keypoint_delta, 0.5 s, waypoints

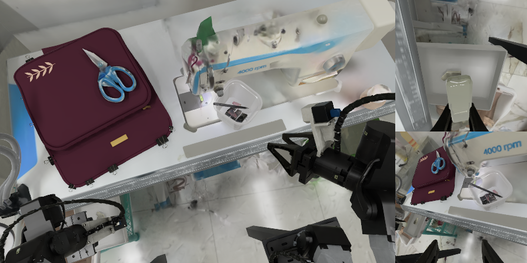R 167 544 150, -67 51 53, 74 44 51, 51. L -285 733 -31, 1 99 14, 32 13 -94, 22. Camera 751, -1 95 31, 100 1 0

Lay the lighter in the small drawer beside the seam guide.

R500495499496498497502503502 L496510491496496477502507453
